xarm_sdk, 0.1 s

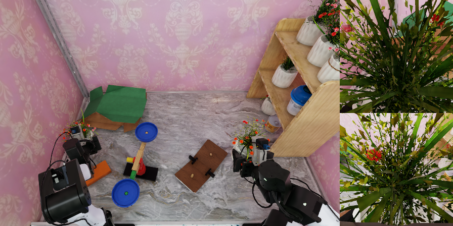R 230 -204 235, 94 13 -33, 13 -99 -2, 83. L 369 464 84, 87 27 -42, 31 -95 3, 88. Camera -117 69 891, 62 0 -78, 0 -100 0
right.set_servo_cartesian([229.9, -204.1, 235.0, -176.8, -71.0, 4.4])
right.set_gripper_position(766)
left.set_servo_cartesian([369.2, 463.9, 84.2, 175.9, -65.0, 22.0])
left.set_gripper_position(806)

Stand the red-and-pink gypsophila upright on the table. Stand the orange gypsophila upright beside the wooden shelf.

right.set_servo_cartesian([228.7, -246.3, 210.8, -181.0, -69.9, -3.4])
right.set_gripper_position(716)
left.set_servo_cartesian([368.4, 497.5, 86.5, 179.2, -69.4, 28.2])
left.set_gripper_position(755)
